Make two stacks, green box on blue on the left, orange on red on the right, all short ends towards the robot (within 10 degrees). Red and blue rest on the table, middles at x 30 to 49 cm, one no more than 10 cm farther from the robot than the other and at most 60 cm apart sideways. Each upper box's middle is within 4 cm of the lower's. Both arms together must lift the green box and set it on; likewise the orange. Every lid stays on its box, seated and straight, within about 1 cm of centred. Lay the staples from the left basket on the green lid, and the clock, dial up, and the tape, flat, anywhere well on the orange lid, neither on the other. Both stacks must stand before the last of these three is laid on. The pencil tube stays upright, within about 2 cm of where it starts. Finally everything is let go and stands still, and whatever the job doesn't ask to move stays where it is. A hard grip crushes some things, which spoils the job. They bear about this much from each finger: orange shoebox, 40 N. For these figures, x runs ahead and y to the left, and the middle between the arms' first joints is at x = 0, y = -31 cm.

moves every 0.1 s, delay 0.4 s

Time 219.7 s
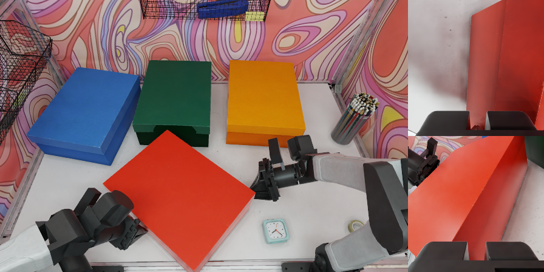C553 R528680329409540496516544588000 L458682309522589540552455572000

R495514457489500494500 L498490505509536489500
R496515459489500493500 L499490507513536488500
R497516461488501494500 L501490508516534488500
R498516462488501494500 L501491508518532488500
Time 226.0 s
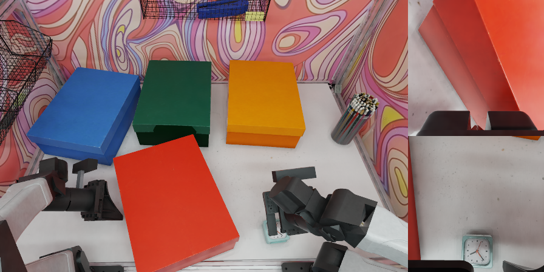C553 R549673312490586550599502515073 L442681317567569526574435482000

R509514495497501495500 L497502500
R509515495497501495500 L497501500
R509515495497501495500 L497502500
R509514495497501495500 L497502500
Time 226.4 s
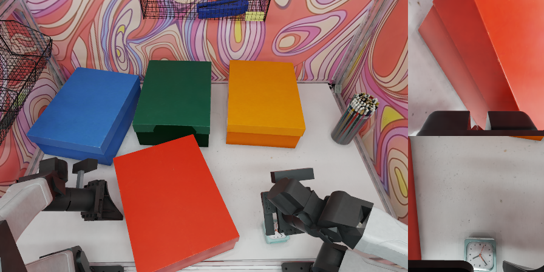C553 R549674312490586550599503515073 L442681317567569527574435482000

R509515495497501495500 L497502500
R508514495497501495500 L497502500
R509515495497501495500 L497502500
R509515495497501495500 L497501500
R509515495497501495500 L497502500
R509515495497501495500 L498502500
R509515495497501495500 L498502500
R509515495497501495500 L498501500
R507511496498501496500 L498501500
R504506498 L498501500
R502503499 L498502500
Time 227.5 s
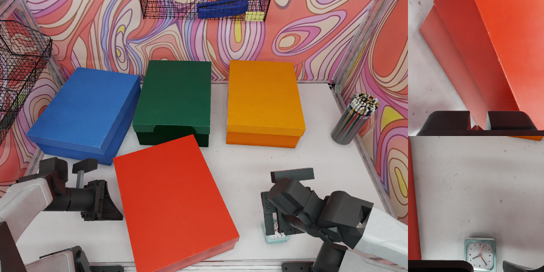C553 R549675312490586550599503515073 L442681317567570526574435483000

R502502499 L498502500
R502502499 L498502500
R502502499 L498502500
R501502499 L497502500
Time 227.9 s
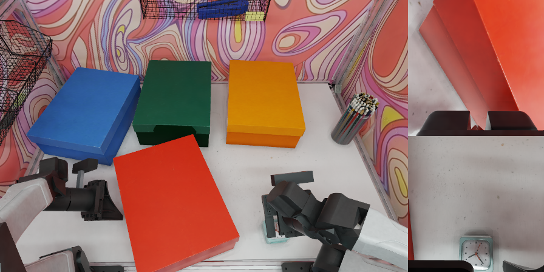C553 R550677311492587549599501514073 L442681317567570527574436483000

R502503498 L498501500
R502502499
R502502499
R501502499
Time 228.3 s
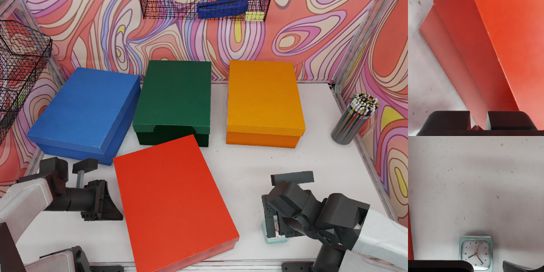C553 R550677311492587549599501514073 L442681317566570526575436483000

R500505499
R498508499
R497515499499501499500
R498519498
R500521497
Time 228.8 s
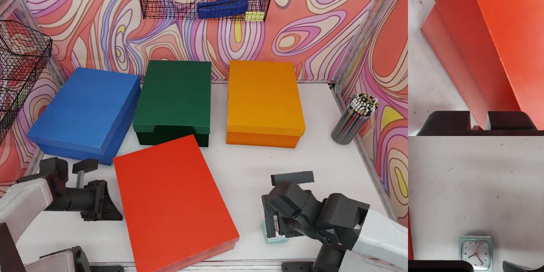C553 R550677311492587550599501514073 L442681317566571526575437483000

R501519497
R501515498
R501512498
R502511498
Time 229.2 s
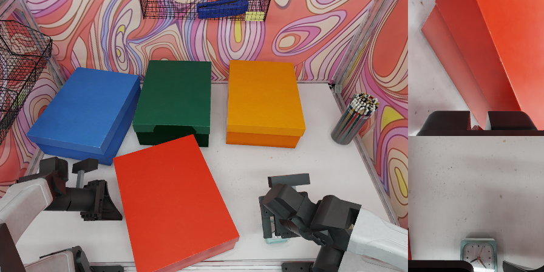C553 R549683311494587549599500513073 L442681317565571526576437483000

R502511498
R501511498
R501510498
R502508498
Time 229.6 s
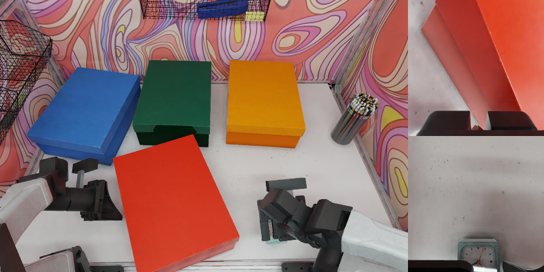C553 R549686311494587549599500512073 L442681317565571526576437483000

R502506498
R501504498
R501502498
R501502499500500499487
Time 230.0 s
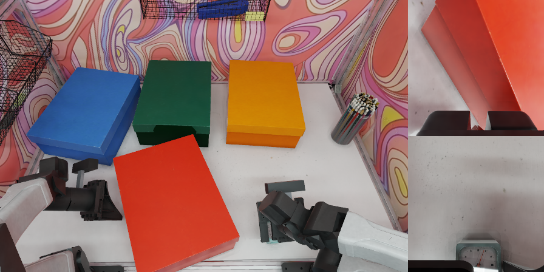C553 R549689311494587549599500512073 L442681317565571526576437483000

R500502499500500499487
R500502499500499499495
R500502498
R501502498
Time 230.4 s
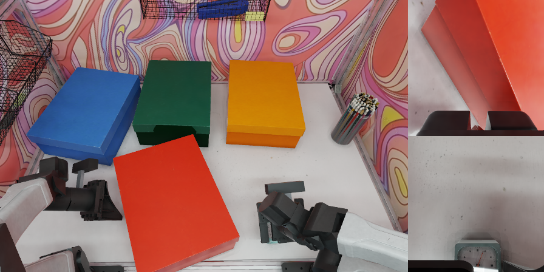C553 R549690311494587549599500512062 L442681317565571526576437483000

R501502498
R501502498499499499487
R501502498499499499487
R501502498499499499488
R501502498499499499489
R501502498499499499489
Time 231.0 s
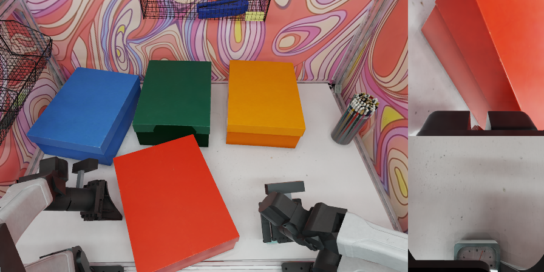C553 R549690311494587549599500512060 L442681317565571526576437483000

R501502498499499499489
R500502498
R500501498
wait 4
R497492501501499502490
R493483503502499503490
R491472508500499502490
R487459515500500503490
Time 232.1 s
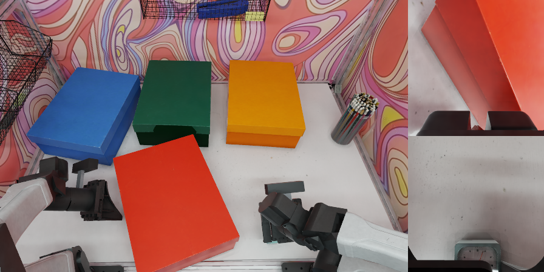C553 R549690311494587549599500512059 L442681317565571526576437483000

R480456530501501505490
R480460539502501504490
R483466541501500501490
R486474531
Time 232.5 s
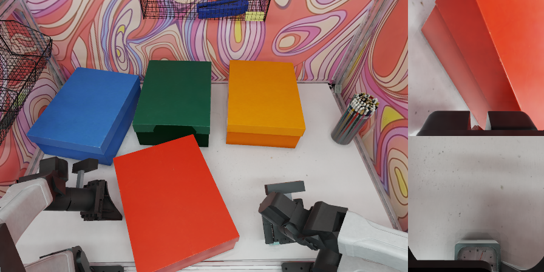C553 R550686311496588547599497513059 L442681317565571526576437483000

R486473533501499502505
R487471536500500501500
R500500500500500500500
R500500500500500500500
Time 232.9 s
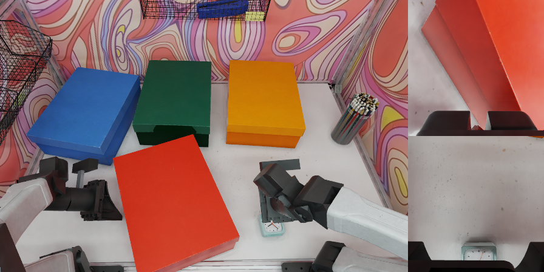C553 R545677321498589546599497510049 L442681317565571526576437483000

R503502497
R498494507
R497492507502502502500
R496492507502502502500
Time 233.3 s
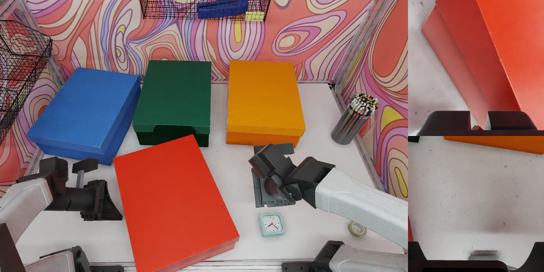C553 R544676324499590544599496510047 L442681317565571526576437483000

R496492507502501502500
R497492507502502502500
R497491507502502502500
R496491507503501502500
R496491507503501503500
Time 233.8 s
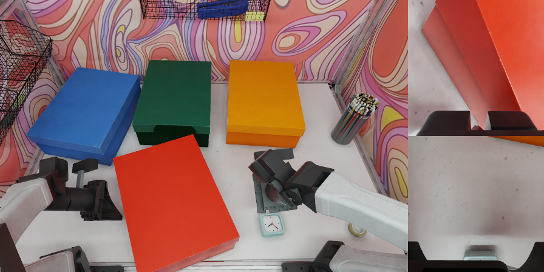C553 R545677324500590543599495510047 L442681317565571526576437483000

R497491508502502502500
R497491508502502502500
R496491507502501502500
R496491507503501503500
R496491507503501503500
R496491507503502503500
R496491507503502503500
R496491507503502503500
R497491508503502503500
R497491508503502503500
R496491507503501502500
R497492503503501503505
R498492500504501504505
R500494494505502505514
R502497489505502504511
R504502486504502502506
R505503490502502501500
R506502492502502501510
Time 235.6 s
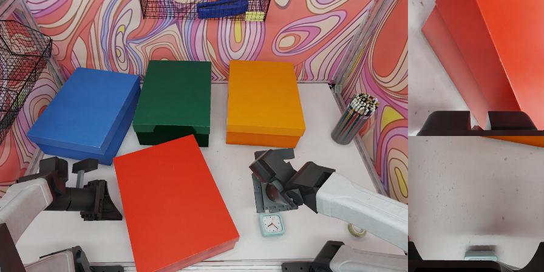C553 R544675324497589546599498510061 L442681317565571526576437483000

R506502493502502500510
R506502491502502500506
R506503491502502500500
R506503491503502501500
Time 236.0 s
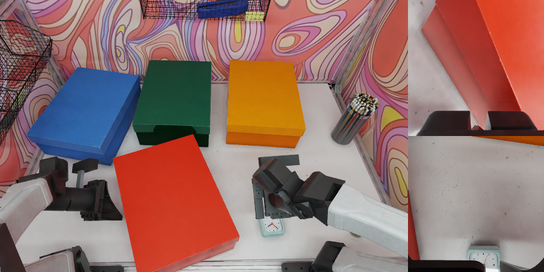C553 R544675321495588548600501510068 L442681317565571526576437483000

R505502493
R505501496
R504501499
R504502499
